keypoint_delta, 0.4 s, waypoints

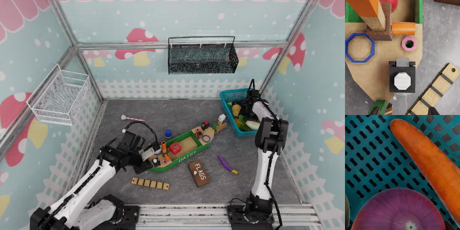R 493 846 667, 29 89 34, 84 -6 -54, 70. L -114 740 312, 44 86 25, 50 0 -87, 42. Camera 886, 0 78 63, 100 0 0

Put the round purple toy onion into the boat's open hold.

R490382493502501497495502503 L500500500502500496498500504
